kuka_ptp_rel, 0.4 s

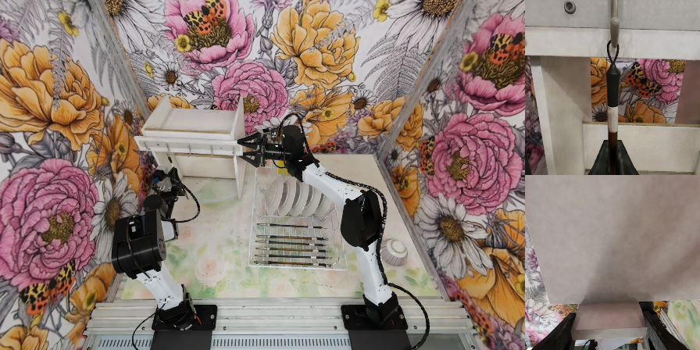R joints 32 129 117 11 -50 90, 461 130 329, 15 99 -2, -1 -1 -100, 60. L joints 18 101 34 79 21 -6, 444 392 228, 98 -4 19, -5 -100 2, 6. Camera -128 59 873, 65 0 -76, 0 -100 0

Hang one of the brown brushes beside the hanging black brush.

R: PTP_REL {A1 0.01, A2 -0.03, A3 -0.04, A4 -0.02, A5 0.06, A6 -0.02}
R: GRIP(51.4)
L: PTP_REL {A1 -0.34, A2 0.14, A3 1.08, A4 -0.93, A5 -0.32, A6 0.08}
L: GRIP(0.0)
